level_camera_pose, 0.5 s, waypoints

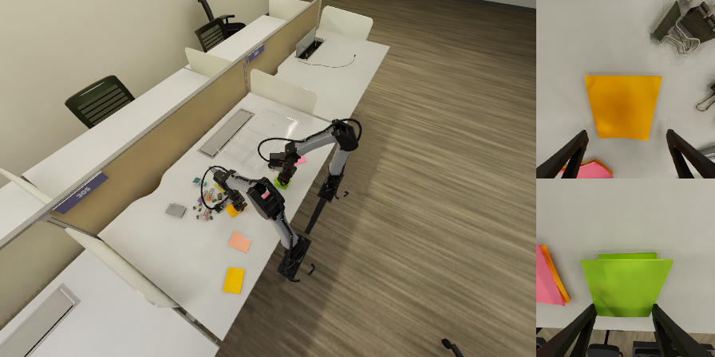R 98 968 609, -2 100 -1, 49 2 87, 70. L -170 985 472, 1 100 -1, -61 1 79, 92. Camera 1016, 0 84 54, 100 0 0
R524742402498600499549502587070 L457746368501600499439501579092

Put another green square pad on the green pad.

R526748403500600499549501587058 L458751367502600499440502580093
